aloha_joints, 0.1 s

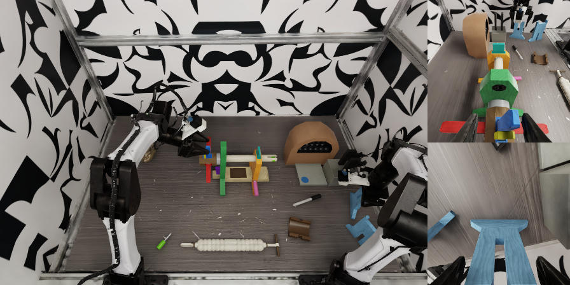R joints -31 101 77 -66 0 -103, 276 -468 98, 1 0 -100, 95 -30 1, 79. L joints -8 114 99 -54 63 69, 402 90 215, 1 -91 -42, -100 -1 1, 49. Camera -126 59 882, 63 0 -78, 0 -100 0
[-0.133, 1.998, 1.723, -0.937, 1.101, 1.200, 0.54, -0.545, 1.765, 1.344, -1.144, -0.008, -1.803, 0.87]

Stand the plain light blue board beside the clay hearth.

[-0.134, 1.998, 1.723, -0.937, 1.101, 1.200, 0.51, -0.545, 1.764, 1.344, -1.144, -0.008, -1.803, 0.85]
